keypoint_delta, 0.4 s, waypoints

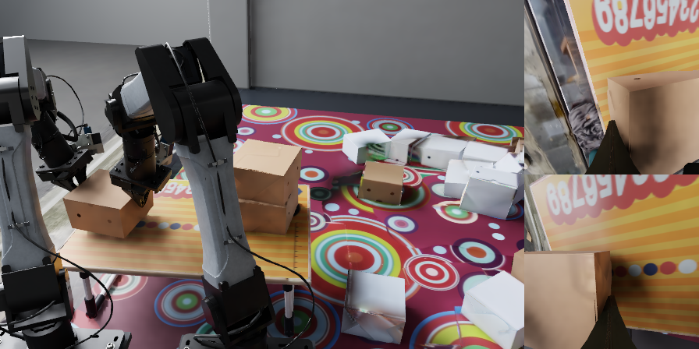R -248 511 766, -14 96 22, 94 20 -27, 0. L -385 516 808, 31 95 6, 91 -28 -31, 0. Camera 579, 0 50 86, 100 0 0

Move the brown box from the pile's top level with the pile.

R510497576478496488479498495 L513497545506496515504498509
